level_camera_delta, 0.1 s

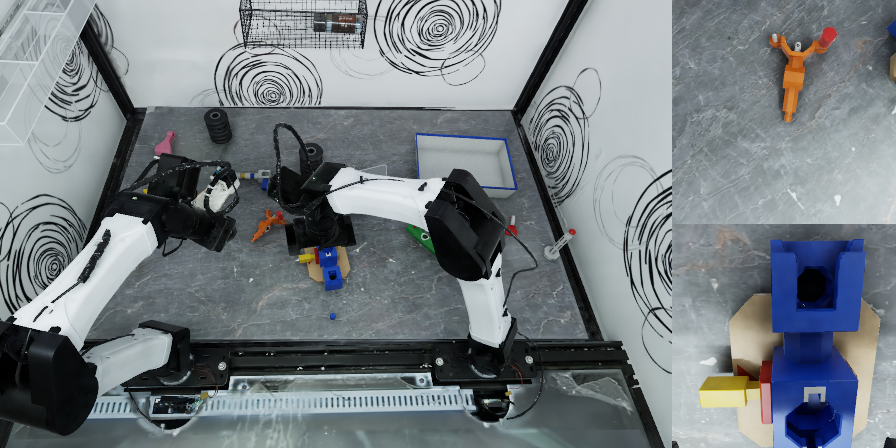R -15 782 437, -2 99 13, 98 0 19, 93. L -215 709 435, 23 87 44, 88 1 -48, 50. Camera 860, 2 85 53, 100 -3 0

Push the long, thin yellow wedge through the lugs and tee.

R502523503500500500501 L500500500500500500501
